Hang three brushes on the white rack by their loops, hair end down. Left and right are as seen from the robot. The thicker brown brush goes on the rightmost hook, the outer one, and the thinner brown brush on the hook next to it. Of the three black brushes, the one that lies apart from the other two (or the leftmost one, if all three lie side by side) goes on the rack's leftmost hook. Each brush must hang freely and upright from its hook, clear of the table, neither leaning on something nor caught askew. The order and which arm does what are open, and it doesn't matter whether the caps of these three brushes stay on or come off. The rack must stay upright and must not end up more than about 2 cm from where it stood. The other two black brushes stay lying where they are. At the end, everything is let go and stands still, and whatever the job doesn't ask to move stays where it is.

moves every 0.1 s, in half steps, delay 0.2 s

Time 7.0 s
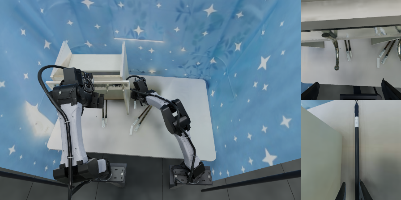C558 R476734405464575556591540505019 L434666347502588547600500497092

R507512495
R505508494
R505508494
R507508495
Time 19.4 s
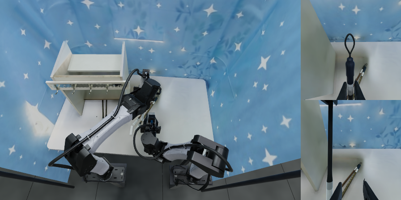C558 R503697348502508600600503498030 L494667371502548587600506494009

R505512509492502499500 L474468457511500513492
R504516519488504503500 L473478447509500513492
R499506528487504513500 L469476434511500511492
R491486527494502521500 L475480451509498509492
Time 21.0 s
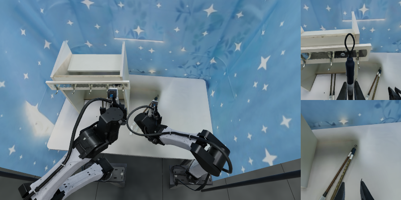C558 R507709361511548587599505485022 L461653344496523597600506503009

R482510542482504520500 L466524501501506506492
R486514543476506516500 L461532506501508506492
R487518551470508517500 L443538504503504506492
R484510541480506516500 L474528503501510506492
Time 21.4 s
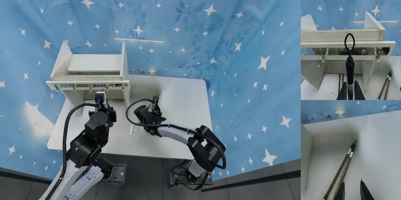C558 R507711366512560579598507480022 L448655342489518598599505510009

R484512541480506518500 L481530506499516506492
R486514541476506516500 L469532509502514502492
R489518551472508517500 L449536507504510500492
R488514541480506516500 L483530508502518500492
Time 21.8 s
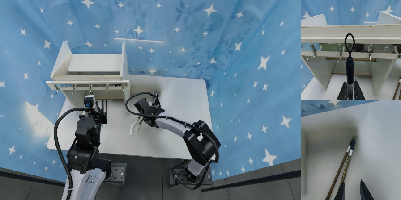C558 R506714370512571570596509474022 L436658342482513597598506517009

R486514541480506516500 L489530509500524500492
R488518539476506514500 L477526510504522500492
R489520549472508515500 L453530507506516499492
R490516541480506514500 L483530510500520498492
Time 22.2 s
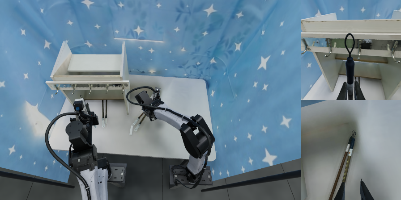C558 R506716375512580559595509469022 L425661341478508597598505521009

R488516539480506516500 L482536514498522496492
R488518539476506516500 L466536517501518494492
R491524547472508517500 L440542514501512492492
R492520539480506514500 L464542514497516490492
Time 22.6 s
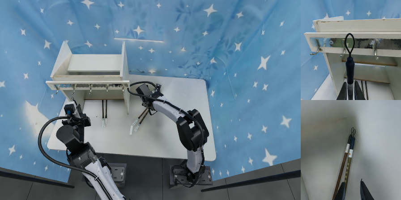C558 R506718379510588546593508463022 L414663341478502598597507522009

R490522535478506516500 L466542517497516490492
R489522533476506516500 L458538518501514490492
R490524539474508515500 L444544516501510488492
R493524533478506514500 L456548516498508484492
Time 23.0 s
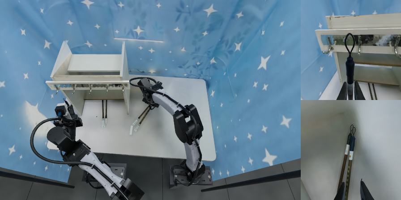C558 R506721383508594533591507459022 L405666342480499598598508520009

R491522527482506514500 L468542519498508484492
R492520523485504512500 L476532522499508488492
R494518521487506511500 L474532521499506488492
R496520520487506511500 L476534518499504486492
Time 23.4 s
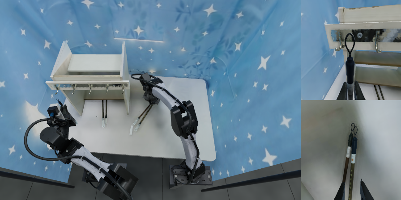C558 R506723385505597524590506456022 L399669344482498598598506518009

R496520518489504509500 L480532516499502488492
R496518518491504509500 L485528512499502488492
R498516518491504507500 L485526512497502488492
R498516518491504507500 L485526512497502488492
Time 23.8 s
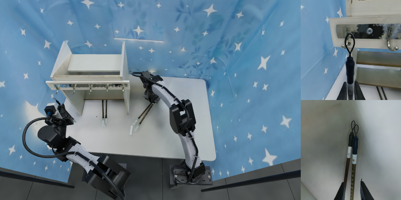C558 R505724386503598518589506454022 L395672347482497598598504518009

R498518518491504507500 L485522512499502490492
R500518516493504507500 L485518512499502492492
R500516516495502506500 L489518509497502492492
R501512514497502506500 L493514507497502492492
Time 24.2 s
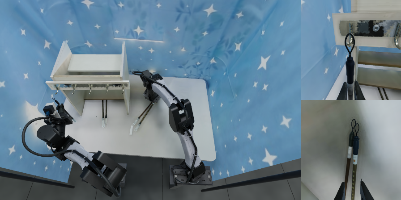C558 R505725386502599515588505453022 L393674348482497598598502518009

R501512514 L497508506499502494492
R501512514 L497508506499502494492
R503512512 L497508506499502494492
R503510510 L497508506499502494492
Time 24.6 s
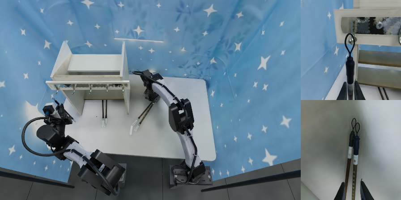C558 R505725387501599514588506452022 L392675348482498598598501518009

R499506506 L497506506
R498502504 L500502504
hold
L502496502
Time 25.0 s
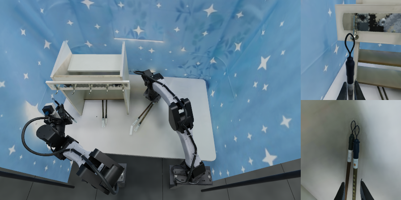C558 R505727388500599513587506451022 L392676348482499598598498518009

L502496502
L500496502
L500496502
L500496502
L500494500
L500494500
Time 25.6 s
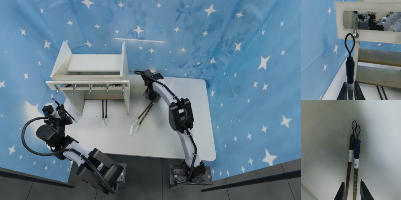C558 R505727388500599513587507451022 L392676349483499598598498517009

L500496500
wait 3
R496510498498502498493 L501498512
R493518493498504498493 L502498522
R491520491498506498500 L499498526
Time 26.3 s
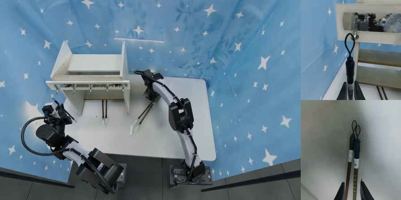C558 R505727388500599513587507451018 L392676349483499599599498517009

R495522491496506498500 L494502517
R497526490496504498500 L491504509
R497530490494504497500 L491504507
R497528490494502497500 L493504505
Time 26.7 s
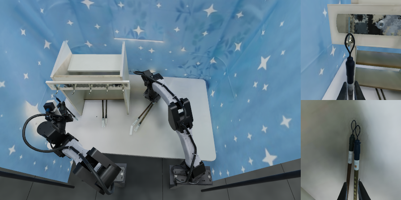C558 R505729388500599511586506450015 L393676352485499599599499515009

R499530488494502495500 L493504505
R499526488494502495500 L496502504
R499518488 L496502504
R497514490 L496502504
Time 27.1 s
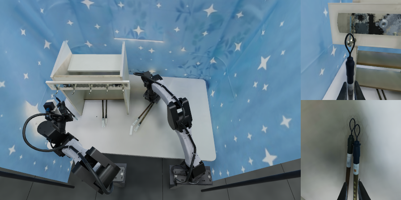C558 R505732388501600510586504450015 L392676353484499599599499516009

R497512490 L496502504
R497512490 L496502502
R497510490
R497510490
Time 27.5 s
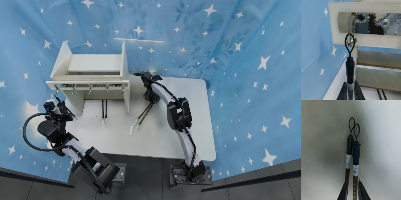C558 R505733388501600509586504450015 L392676353483499599599499517009

R499510490
R499510492
R500506496
hold
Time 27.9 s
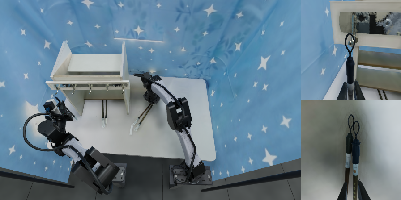C558 R505733387502600508586502449015 L392676353483499598598499517009

hold
hold
hold
hold
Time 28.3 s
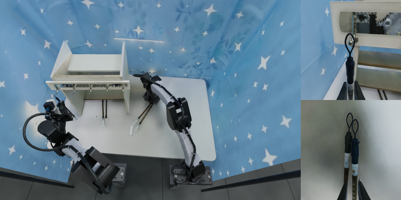C558 R505734386503600508586502449015 L392676353483499598598499517009

R498502498 L502502504
R498504496 L501504508
R498508496 L499504506
R498510496498500500500 L498504502
R500510496496500500500
R500514496
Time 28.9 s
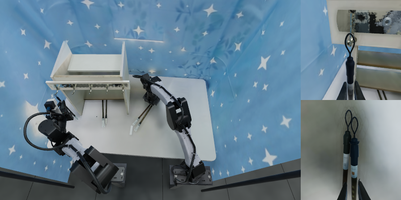C558 R505735386503600508586501449015 L392677354483499599599499517009

R500516496496500500500
R500514496
R500512496
R500508498
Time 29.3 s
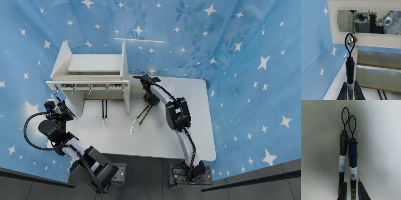C558 R505737385504600507586500449015 L392677354483499599599499517009

hold
hold
hold
R498492502
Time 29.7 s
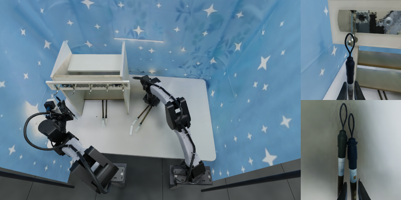C558 R506738385504600506586499449015 L392677354483499599599499517009

R500486504502500502500 L498500500
R497472506506500505500 L498502502
R495458510508500505500 L498502504
R499456506514498518500 L499502506
R504456502521498530500 L499502506
R509450495522496538500 L497500506
